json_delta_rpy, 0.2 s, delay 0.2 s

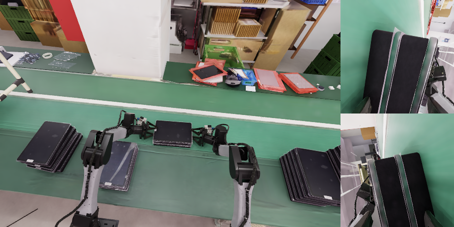R 538 -131 47, 44 86 -25, -22 -17 -96, 62. L 530 118 47, 28 -89 -36, 21 -31 93, 66. Camera -42 -14 890, 66 4 -75, 10 -99 3

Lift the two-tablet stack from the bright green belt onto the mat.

{"right": {"position": {"x": -1.8, "y": 3.3, "z": 0.6}, "rotation": {"roll": 0.1, "pitch": 0.0, "yaw": 1.1}, "grip": 0.66}, "left": {"position": {"x": -1.9, "y": -2.9, "z": 0.2}, "rotation": {"roll": -0.3, "pitch": -0.4, "yaw": -0.7}, "grip": 0.60}}
